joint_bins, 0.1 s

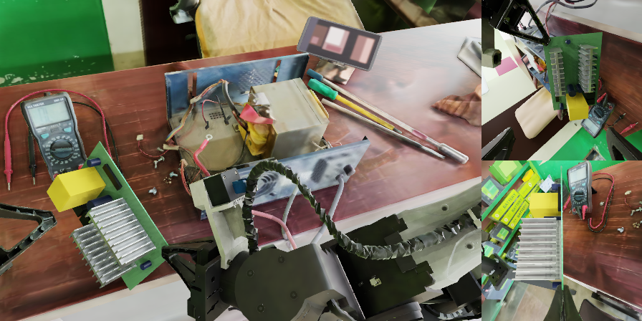R joints 91 86 39 15 39 53, 100 -14 144, 62 67 -42, 48 -74 -48, 2. L joints -80 49 41 -28 -20 98, 106 127 220, 47 -69 -55, 2 63 -77, 93. Camera -81 3 573, 55 -25 -80, -26 -96 12

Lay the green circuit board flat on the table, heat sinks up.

128 128 128 127 128 128 0 128 128 128 128 128 128 254
